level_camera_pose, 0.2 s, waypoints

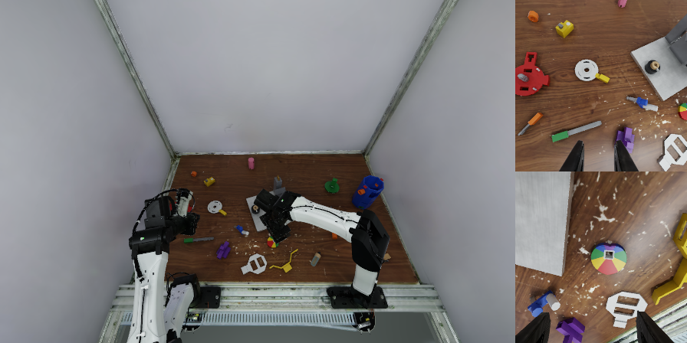R 45 804 348, -11 99 5, 52 10 -85, 76. L -245 679 351, 21 74 64, 97 -11 -19, 28. Camera 910, -1 77 64, 100 2 0
R511701337489599505552510415076 L439670338521574564597489481028

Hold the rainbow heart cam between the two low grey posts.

R514705336500600499550500414076 L438668342521567572596499473028
